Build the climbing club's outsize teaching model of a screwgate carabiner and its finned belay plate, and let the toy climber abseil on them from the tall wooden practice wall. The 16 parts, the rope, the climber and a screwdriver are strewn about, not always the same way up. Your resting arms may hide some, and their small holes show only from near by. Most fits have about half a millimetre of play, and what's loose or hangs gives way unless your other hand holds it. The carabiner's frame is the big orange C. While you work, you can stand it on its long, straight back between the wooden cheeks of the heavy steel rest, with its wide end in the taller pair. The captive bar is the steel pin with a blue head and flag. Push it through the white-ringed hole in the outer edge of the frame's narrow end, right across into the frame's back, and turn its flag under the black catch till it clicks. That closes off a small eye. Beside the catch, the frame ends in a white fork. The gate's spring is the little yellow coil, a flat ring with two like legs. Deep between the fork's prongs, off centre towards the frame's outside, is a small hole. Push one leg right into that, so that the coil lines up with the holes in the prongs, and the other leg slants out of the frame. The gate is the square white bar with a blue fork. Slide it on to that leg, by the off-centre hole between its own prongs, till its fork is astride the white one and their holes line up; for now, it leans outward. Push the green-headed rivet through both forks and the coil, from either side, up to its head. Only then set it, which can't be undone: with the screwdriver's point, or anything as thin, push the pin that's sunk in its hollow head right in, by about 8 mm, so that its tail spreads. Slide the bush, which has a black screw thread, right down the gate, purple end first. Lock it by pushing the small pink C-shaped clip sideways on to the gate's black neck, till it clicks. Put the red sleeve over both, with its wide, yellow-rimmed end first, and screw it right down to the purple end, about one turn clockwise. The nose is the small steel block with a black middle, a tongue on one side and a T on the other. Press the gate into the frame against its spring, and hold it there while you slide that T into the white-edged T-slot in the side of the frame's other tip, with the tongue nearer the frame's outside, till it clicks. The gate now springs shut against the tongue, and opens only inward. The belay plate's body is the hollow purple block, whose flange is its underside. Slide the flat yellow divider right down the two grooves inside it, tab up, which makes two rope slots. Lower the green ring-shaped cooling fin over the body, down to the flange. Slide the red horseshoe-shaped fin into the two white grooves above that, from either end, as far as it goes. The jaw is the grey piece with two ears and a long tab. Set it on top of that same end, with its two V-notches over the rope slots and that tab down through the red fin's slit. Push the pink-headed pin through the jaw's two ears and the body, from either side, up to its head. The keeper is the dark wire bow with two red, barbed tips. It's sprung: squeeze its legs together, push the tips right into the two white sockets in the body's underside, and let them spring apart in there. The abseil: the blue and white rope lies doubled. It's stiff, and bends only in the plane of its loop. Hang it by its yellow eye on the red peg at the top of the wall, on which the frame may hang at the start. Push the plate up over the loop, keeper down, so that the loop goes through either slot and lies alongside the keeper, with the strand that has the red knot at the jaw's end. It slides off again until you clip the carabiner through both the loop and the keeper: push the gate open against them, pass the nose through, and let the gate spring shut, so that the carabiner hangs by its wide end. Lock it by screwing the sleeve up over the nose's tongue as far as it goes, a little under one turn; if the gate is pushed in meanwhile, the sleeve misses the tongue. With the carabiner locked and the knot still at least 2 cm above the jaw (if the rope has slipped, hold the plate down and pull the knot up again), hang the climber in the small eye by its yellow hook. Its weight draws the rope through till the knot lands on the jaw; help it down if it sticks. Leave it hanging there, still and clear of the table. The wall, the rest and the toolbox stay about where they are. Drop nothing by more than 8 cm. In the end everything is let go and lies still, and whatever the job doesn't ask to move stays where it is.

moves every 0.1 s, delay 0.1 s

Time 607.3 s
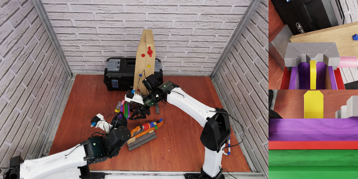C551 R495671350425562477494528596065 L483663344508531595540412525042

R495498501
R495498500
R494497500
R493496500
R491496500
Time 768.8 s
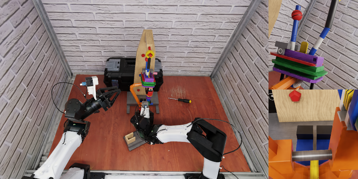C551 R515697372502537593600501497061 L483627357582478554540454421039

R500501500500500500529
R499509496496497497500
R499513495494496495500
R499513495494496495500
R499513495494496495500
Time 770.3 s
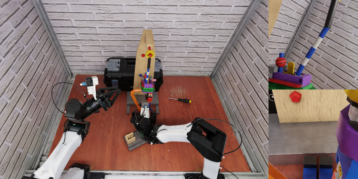C551 R515697372502537593600501497092 L483627357582478554540454421039

R501480476
R501475471
R503477470
R506481470500502498500
R508489480500503497500
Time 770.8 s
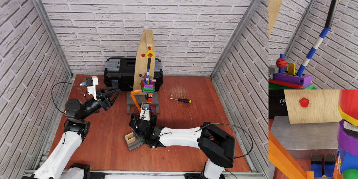C551 R513689363500537593600503499092 L483627357582478554540454421039

R507494488500503497500
R507498496501503498500
R504497498501503499500
R503496498
R502496498
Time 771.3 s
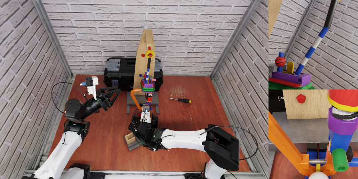C551 R515688360502539592600501498092 L483627357582478554540454421039

R501495499
R499495499
R499496500
R499497500
hold
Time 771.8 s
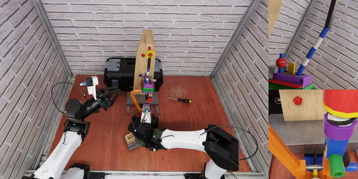C551 R515687359503537593600501496092 L483627357582478554540454421039

hold
hold
hold
hold
hold
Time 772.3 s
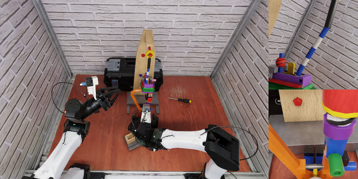C551 R515687360503537593600501496092 L483627357582478554540454421039

hold
hold
hold
hold
hold
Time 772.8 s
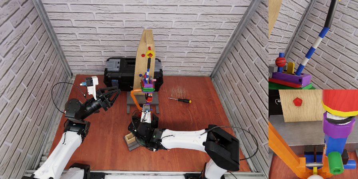C551 R515687360503537593600501496092 L483627357582478554540454421039

hold
hold
hold
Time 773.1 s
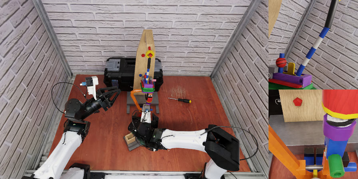C551 R515687360503537593600501496092 L483627357582478554540454421039

hold
hold
hold
hold
hold
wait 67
done
